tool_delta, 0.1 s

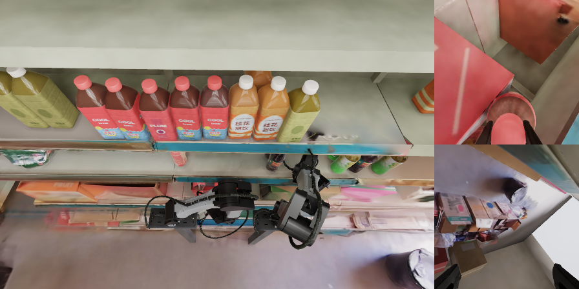R 446 910 282, 65 74 -17, 70 -49 52, 92. L -86 1064 329, -53 43 73, -66 -75 -3, 29. Camera 1297, 0 86 51, 100 0 0

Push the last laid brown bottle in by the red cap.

R500500500500500500501 L477499515501492503471
